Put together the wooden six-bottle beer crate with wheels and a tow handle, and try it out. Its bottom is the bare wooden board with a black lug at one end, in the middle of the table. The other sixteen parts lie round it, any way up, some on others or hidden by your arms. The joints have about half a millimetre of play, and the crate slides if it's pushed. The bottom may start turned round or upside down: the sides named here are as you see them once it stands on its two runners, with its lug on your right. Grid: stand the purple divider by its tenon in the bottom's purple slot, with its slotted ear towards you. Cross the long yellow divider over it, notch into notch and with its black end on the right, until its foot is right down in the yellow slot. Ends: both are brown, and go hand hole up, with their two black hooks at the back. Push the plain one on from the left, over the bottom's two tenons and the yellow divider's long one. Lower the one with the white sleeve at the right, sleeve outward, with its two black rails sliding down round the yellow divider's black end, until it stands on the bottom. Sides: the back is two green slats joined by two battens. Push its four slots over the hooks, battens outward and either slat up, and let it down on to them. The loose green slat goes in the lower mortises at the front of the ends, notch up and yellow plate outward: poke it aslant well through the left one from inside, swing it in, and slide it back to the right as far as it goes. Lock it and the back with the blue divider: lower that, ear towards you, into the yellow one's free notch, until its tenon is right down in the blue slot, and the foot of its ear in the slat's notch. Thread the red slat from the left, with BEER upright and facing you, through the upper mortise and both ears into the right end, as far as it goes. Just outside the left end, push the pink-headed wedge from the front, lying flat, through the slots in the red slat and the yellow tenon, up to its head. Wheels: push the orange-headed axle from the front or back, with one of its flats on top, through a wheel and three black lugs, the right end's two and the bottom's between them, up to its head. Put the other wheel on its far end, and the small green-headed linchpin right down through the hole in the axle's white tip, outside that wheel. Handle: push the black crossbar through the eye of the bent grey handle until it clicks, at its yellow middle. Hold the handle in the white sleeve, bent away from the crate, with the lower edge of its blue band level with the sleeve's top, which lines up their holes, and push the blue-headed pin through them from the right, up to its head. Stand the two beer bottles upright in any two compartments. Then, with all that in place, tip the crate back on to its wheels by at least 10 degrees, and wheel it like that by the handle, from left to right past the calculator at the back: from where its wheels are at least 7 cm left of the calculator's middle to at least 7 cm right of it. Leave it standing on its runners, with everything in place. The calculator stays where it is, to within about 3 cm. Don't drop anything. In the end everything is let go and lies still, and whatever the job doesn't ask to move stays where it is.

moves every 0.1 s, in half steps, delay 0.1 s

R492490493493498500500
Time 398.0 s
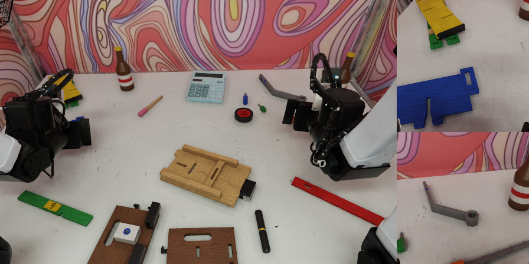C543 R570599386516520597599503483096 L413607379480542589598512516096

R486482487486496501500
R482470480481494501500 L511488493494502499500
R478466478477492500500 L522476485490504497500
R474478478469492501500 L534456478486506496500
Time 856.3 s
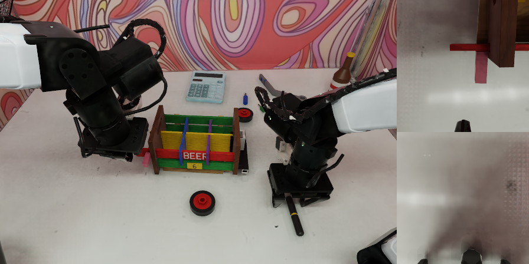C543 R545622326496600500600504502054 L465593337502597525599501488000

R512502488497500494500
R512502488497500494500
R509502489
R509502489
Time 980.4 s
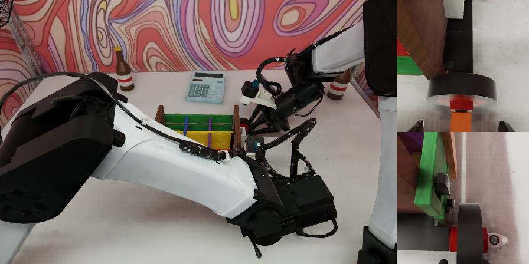C543 R532617381430571503505501600024 L525617337504561579600500495059

R559448502504520505500
R548458498507532508500
R532476493506542510500
R520494498504550514512
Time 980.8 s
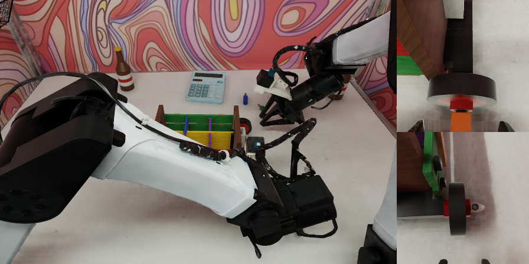C543 R540611381430571513515497599024 L525617337504561579600500495059

R521494515507554516512
R525490528512558516507
R528484535514560515500
R528482535515562514500
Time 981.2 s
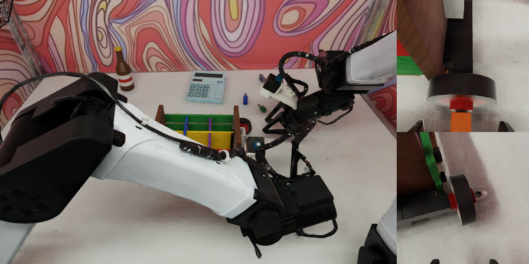C543 R542611377431567529537499593036 L525617337504561579600500495059

R529482538516562512500
R533482538515564511500
R533482538516564512500
R536480537517566510500 L501486482
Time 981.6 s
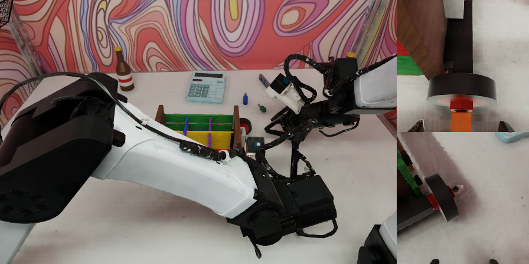C543 R545611378438562548561498579036 L525617337504561579600500495059

R533478535519564511500 L501472463
R534474534519566511500 L496452451
R535470535521564512500 L491438444504498498500
R532470533517552510500 L485442461504498498500
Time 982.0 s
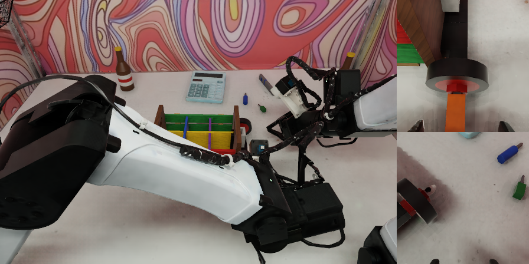C543 R547612379452559565580499561036 L526615332505561579600501494059

R533470531518546508500 L480428483508494491500
R531472527518542508500 L479418500510492487500
R527476518517538507500 L478416506511490485500
R525478517515534506500 L478426506510492487500
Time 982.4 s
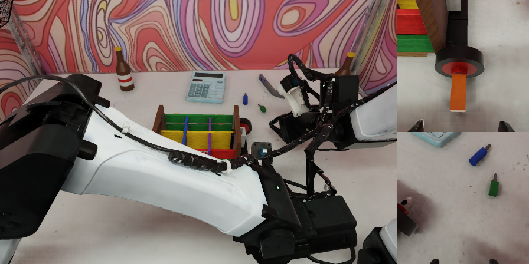C543 R549611381463555575589499545036 L525609327505560580600499494059

R524474519515530506500 L479436504511492490500
R523474516515526506500 L481446505509494492500
R520476514513524505500 L481450505508494493500
R517480510513522505500 L483450506507494492500
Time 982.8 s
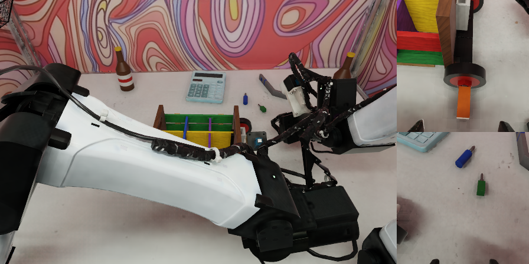C543 R551610382470553579593500536036 L523604328505558582600495497059

R517480510514522504500 L484448504507496492500
R517480510514522504500 L484446504507496492500
R517478510514520504500 L486450504507496492500
R515478511512516503500 L486458504506496494500
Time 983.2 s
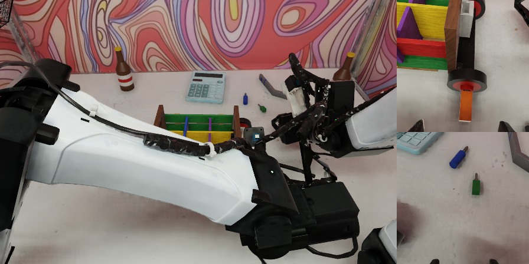C543 R551610382474553581595501531036 L522601328505556582600493499059

R515480511512514503500 L489464503506498494500
R513480510512512503500 L490466501504498493500
R511480509512510503500 L492466502504498493500
R509482508510508503500 L492466502503498495500
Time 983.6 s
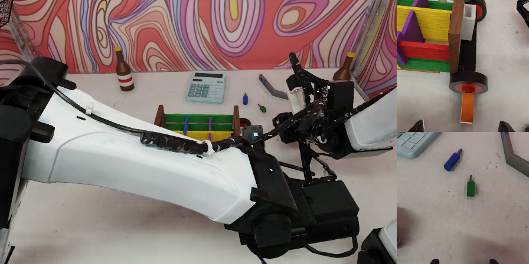C543 R552610382477551583596500527036 L522600328505556583600493499059

R506484506508504502500 L492472502
R504488505506502501500 L493484500
R501494503 L496496500
L496502500
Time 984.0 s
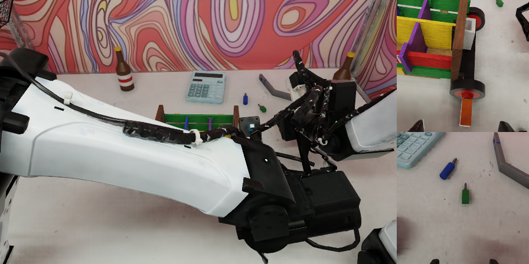C543 R553608383478547585597500525036 L521596329505555584600490500059

hold
hold
R501504498
R501504498
R501504498
R501504498
R499504497
R499504497
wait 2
R495512520
R490522541
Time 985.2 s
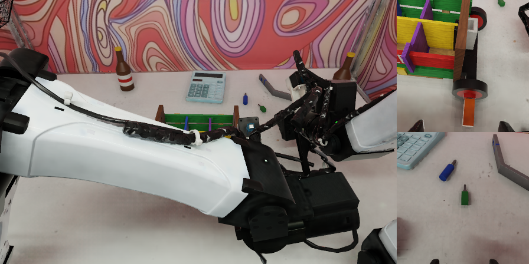C543 R553607383478547586597500524036 L521596329505555584600491500059

R485532565
R478528585
R477516586509500501500
R479510580511502502500
